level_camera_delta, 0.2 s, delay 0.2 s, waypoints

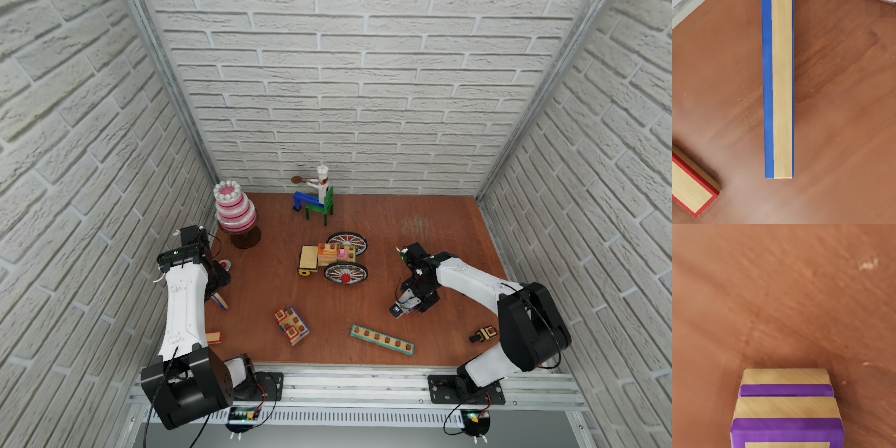R 263 854 351, 0 100 1, -58 -1 81, 49. L -338 729 334, -20 97 15, 64 1 76, 40. Camera 889, 1 79 62, 100 -1 0

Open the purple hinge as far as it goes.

R498512500498502500501 L500499500500500500499
